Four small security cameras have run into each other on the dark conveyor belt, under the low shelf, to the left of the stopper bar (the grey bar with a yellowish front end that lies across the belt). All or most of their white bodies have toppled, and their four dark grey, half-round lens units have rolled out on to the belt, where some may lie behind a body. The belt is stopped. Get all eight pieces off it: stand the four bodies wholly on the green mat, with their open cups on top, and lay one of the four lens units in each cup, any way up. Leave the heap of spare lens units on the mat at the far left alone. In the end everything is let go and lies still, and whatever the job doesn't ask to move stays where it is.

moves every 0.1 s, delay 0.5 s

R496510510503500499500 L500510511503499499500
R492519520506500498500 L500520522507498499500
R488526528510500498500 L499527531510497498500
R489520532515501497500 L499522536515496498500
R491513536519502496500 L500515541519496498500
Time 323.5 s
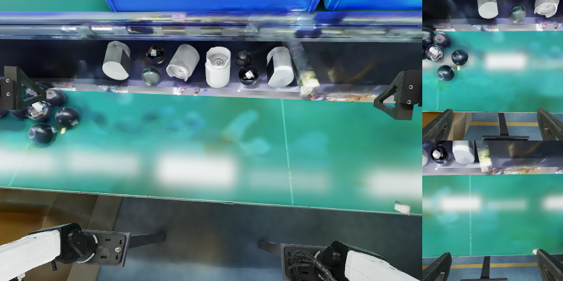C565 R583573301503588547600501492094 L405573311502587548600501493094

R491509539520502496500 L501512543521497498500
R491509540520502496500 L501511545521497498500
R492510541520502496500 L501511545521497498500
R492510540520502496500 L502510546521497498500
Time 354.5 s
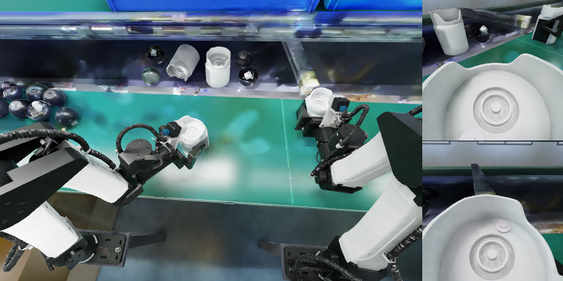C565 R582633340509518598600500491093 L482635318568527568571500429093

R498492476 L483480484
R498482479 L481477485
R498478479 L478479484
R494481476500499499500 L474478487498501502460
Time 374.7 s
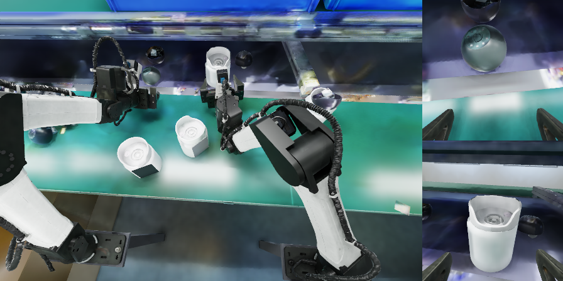C565 R504628370492501600600497508093 L436641366516566573598496482093

R499487502505502503500 L496475522512500501500
R500492501503502502500 L498482514509500501500
R501498500 L500491507505500501500
L500496503
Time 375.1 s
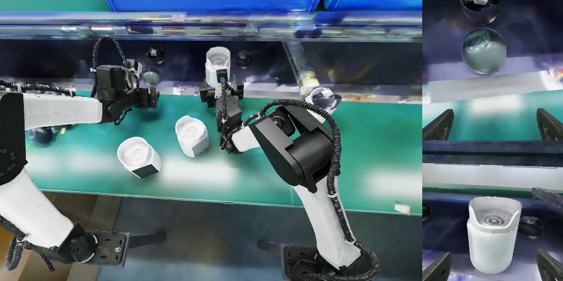C565 R504627370493500600600497507093 L436641367516565574598496482093

hold
hold
hold
hold
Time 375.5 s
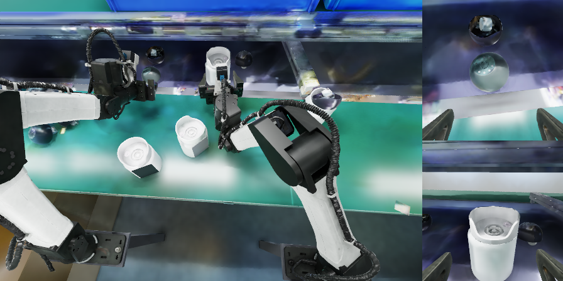C565 R504624370495496600600499505093 L435635372516558580598499481093

R499498510498499500500 L499504508
R498496520496499500500 L499508515
R498497526495499499500 L498511521
R500504526494499498500 L496513521
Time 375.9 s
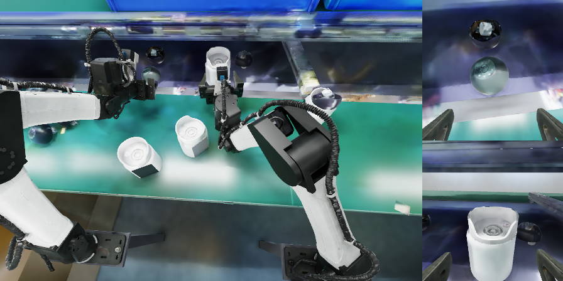C565 R504624370496495600600499504093 L436634373516557580598499481093

R503515523493499498500 L496513521
R504520522492499497500 L498515520
R502520521493498498500 L501517519
R500514521494498498500 L502518519
R500511521495498499500 L502517517
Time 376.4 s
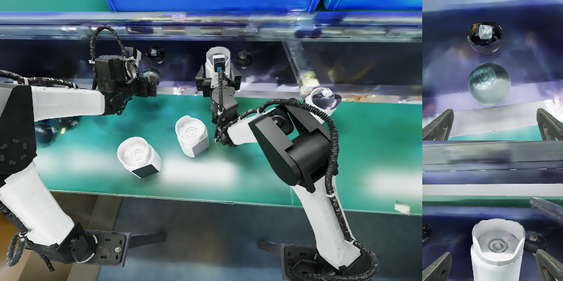C565 R502618375496493600600501504093 L436636378516557581598499481093

R501510520495498499500 L502516515
R501511520494498499500 L501515511
R500513520494497499500 L501515509
R500513515494497499500 L500512503497500500500
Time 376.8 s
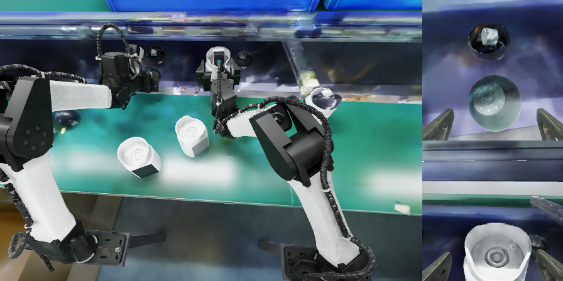C565 R502620382497495600600500503093 L436640386515556581598500482093

R500514509494497499500 L500510499496500500500
R499514505494496499500 L499508496496500500500
R499512503495497500500 L499508496496500500500
R499512503495497500460 L499509495496500500460
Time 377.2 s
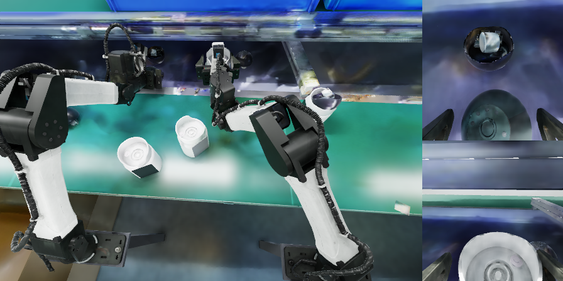C565 R502619387498494600600500502093 L437644393516555582598500482093

R499511503496497500460 L499509495496500500460
R498512502496497499460 L499509495496500500460
R497511501496497499460 L499508495496500500460
R497511500496498499460 L499508496497500500460
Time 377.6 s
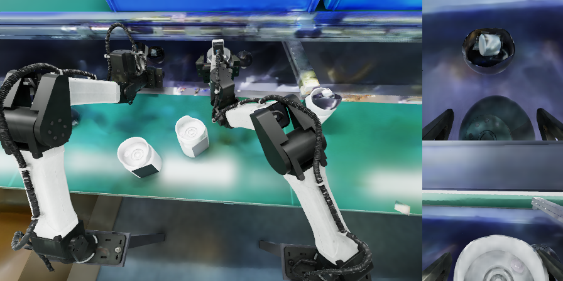C565 R502620390498495600600499502093 L437644394516554582598500482093

R498511500496498498490 L499508496497500500460
R498508498497499498490 L498499493497500500490
R498504497497499499490 L498489491
R498501495497499499490 L499483478498499501490
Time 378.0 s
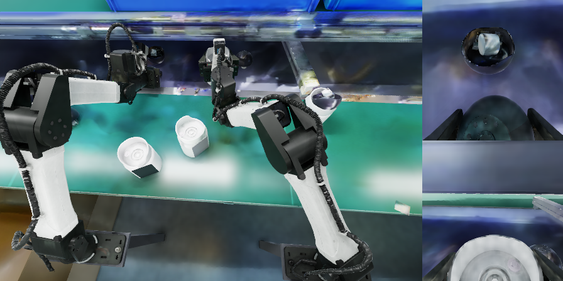C565 R503620391497496600600500503082 L437644394516555582598500481072

R499498494497499499490 L501477465498497501490
R500497491497499499490 L503473456501496501490
R501495488497499498490 L504468457504494501490
R502495485497500498490 L508461460508494500490
R501494483497500497490 L509457462509494500490
R501494482498501498490 L507451466511494499490
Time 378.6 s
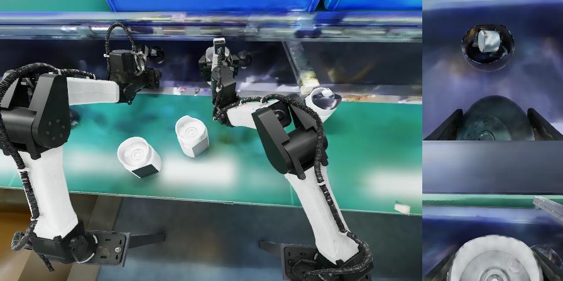C565 R503620391497496600600500503082 L437645391515557581598500482072

R501493481 L504445470512494498490
R500493478 L502443471511494498490
R500493475 L501446469509495498490
R500487470499497499490 L500451466505497498490
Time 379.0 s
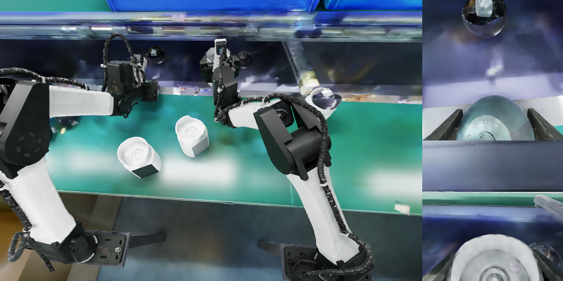C565 R503620389495498600600501505082 L437644374511563577599502484072

R500481466500492500490 L498457463502498498490
R500474466500487501490 L497460461499499498490
R499466469502484503490 L496462459497500499490
R501459472504482504490 L497464458494502499490
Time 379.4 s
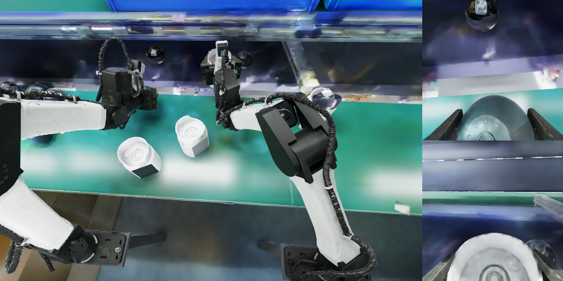C565 R504619386494498600600501506082 L439636363508562578599504486072

R499452472506479506490 L497467457492504499490
R498446471507478507490 L498469455490505498490
R498440471509478509490 L499467456490506498490
R498439470511478509490 L501463458491507498490
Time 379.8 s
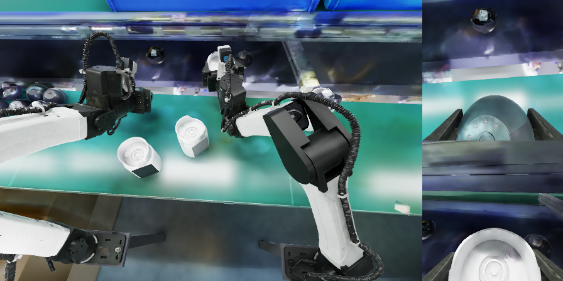C565 R504618378487500599599502513082 L438626353508563577599504486072

R497437470513478509490 L502460459492507498490
R497440469515478508490 L503465456491508498490
R497441469517478508490 L503469453489508499490
R496449468517478506490 L504476450488507500490
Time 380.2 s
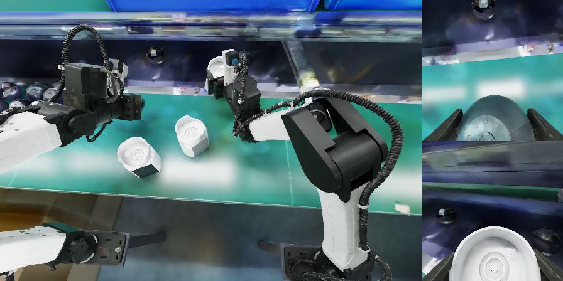C565 R504617370465507594594505534082 L436618339509572569599504484072

R495457467517478505490 L505480448488507501490
R494463467517479504490 L508486450489506501490
R494468470516482503490 L508490455490505501490
R494473473515484502490 L507491463492502500490
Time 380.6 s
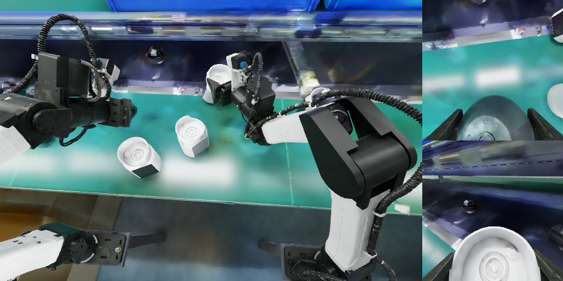C565 R503618363445510583584511554082 L435610327512580558598501479072

R496473480514489502490 L504489475497500499490
R497476483513492502490 L504488481499499498490
R499478486512493501490 L504487484501499498490
R500481487512494501490 L504487485501499498490
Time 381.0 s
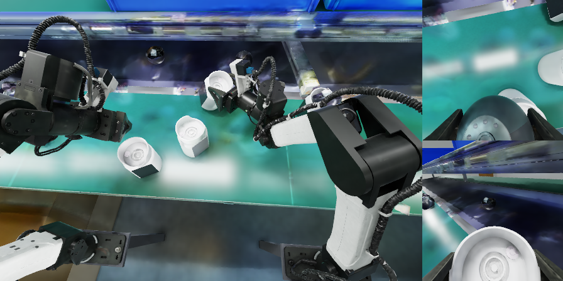C565 R502618356429507570571512570082 L436608313512589544596501473072

R501482488512495501490 L504487487502499498490
R502484490511496501490 L503486489502498498490
R502486491511497501490 L503486490503498498490
R502487491511497501490 L503487491503498498490
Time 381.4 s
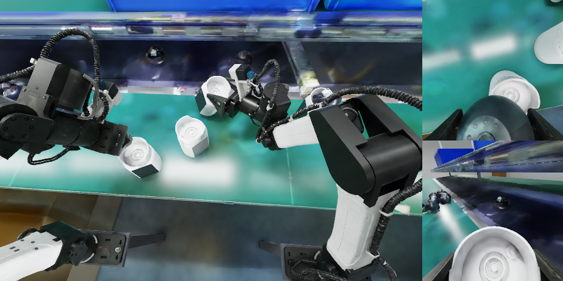C565 R500618351421505561561510578082 L437609304510594534595501470072

R502489491510497501490 L502488491503498498490
R502489492509498501490 L501487494504498498490
R502489493509499501490 L500487496505498498490
R502489494508500501490 L500486499505498498490
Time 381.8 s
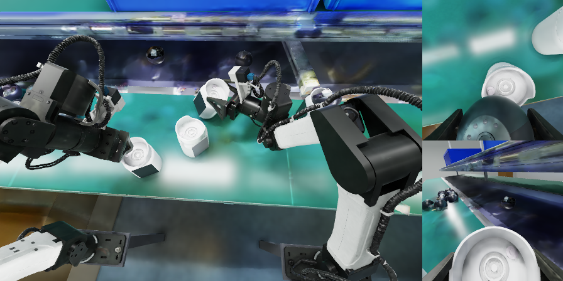C565 R500618348418505557557509582082 L438610301510595530595500469072

R502489494508500501490 L501486500506499498490
R502489494508500501490 L501486500506499498490
R502489494508501501490 L501487500506499498490
R502489496507501501490 L500488501505499498490
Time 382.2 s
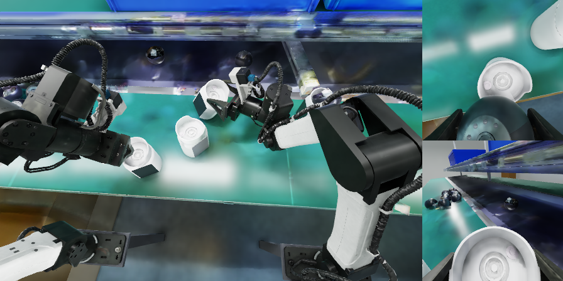C565 R500618347416503554554508584082 L438610298509596527595500470072

R501489498506501501490 L499492502504499499490
R501489501505501500490 L499497501
R501490501505501500490
R501490502504501500490
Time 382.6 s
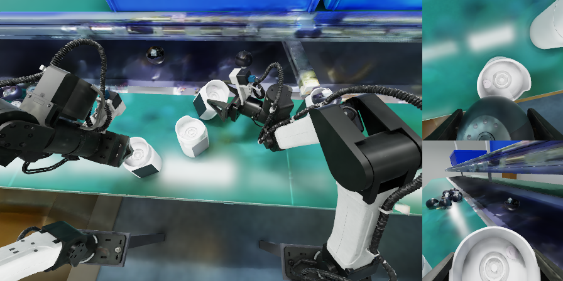C565 R500618347415503553553507584082 L438610297509596527595499470072

R501490502504501501490
R501490502504501501490
R501490502503501501490
R501490502503501501490
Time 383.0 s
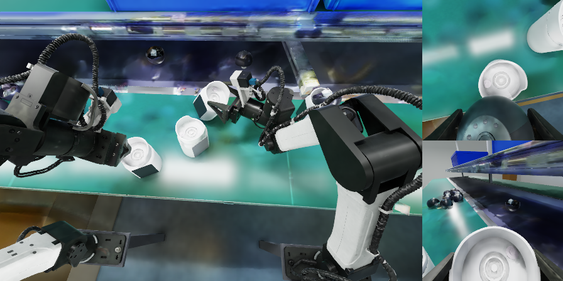C565 R500618345415501553553505585082 L438606298511594531596499470072

R501491502503501501490
R500491502503501501490
R500491501
R500493501
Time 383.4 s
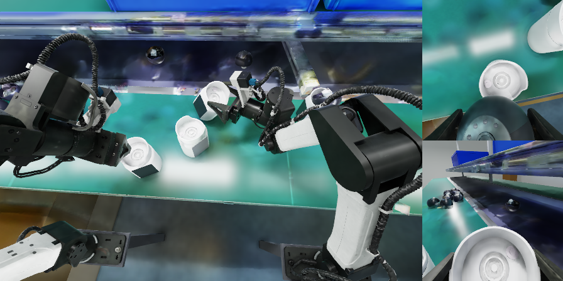C565 R500618345415501553553504585082 L438606298510594532596499471072

R500494501
R500494501
R500495501
R500495501
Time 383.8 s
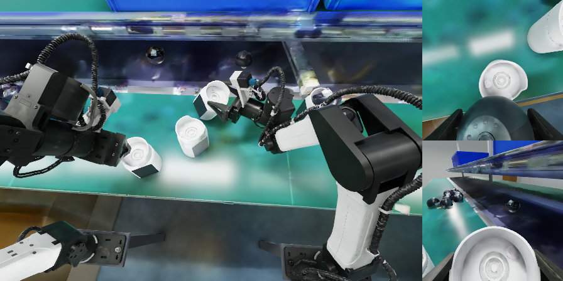C565 R500617345415500553553503585082 L438606298510594532596499471072

R501495501
R501495501
R500497501
hold
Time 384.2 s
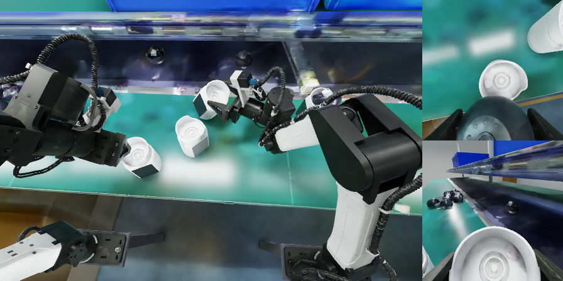C565 R500617345415500553553503585082 L438606298510594532596499471072

hold
hold
hold
hold
hold
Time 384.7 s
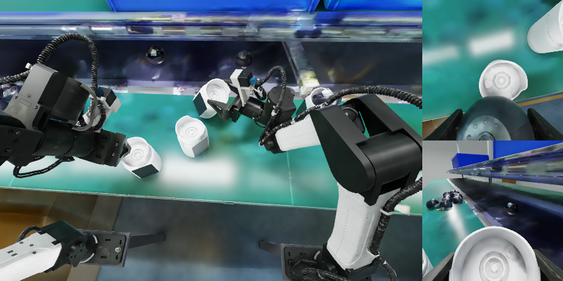C565 R500615345415499553553502585082 L438606298510594532596499471072

R500501500498500498490 L504502504
R500502500497500495490 L507503507
R500503500495500493490 L509505510
R500506500494500491490 L509507512
R500510500493500491490 L509507513
R501514500492500490490 L510506513
R501515501491500490490 L509506513
R500513501491500490490 L508507513
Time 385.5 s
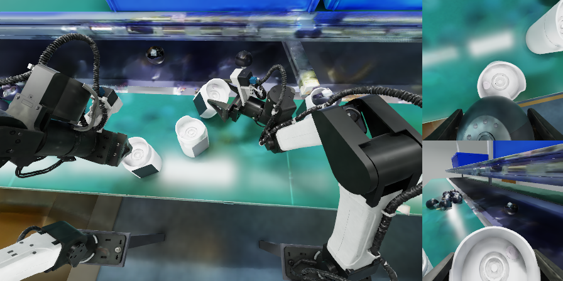C565 R500615345415500553553501585082 L439606298511594532595499469072

R500510500492499490490 L506508511
R500510499492499490490 L504509509
R500511499492499490490 L502512506
R500512498492499490490 L501514504
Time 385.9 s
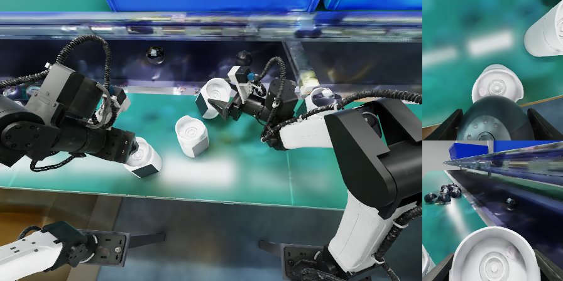C565 R500615345416508553554501584082 L442609300511594531595499469072

R500512498492499490490 L500515503498498501490
R500511497492499490490 L500514503
R500510497492499490490 L500513503
R499510496492498490490 L500512503
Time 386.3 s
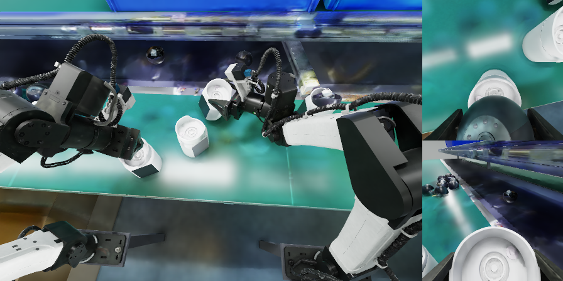C565 R501616346418518554555500584082 L444610303512594533595499469072

R498510495491498490490 L501511503
R498510494491497490490 L500510503
R498514493492497492490 L500510503
R498518493494497494490 L500511502
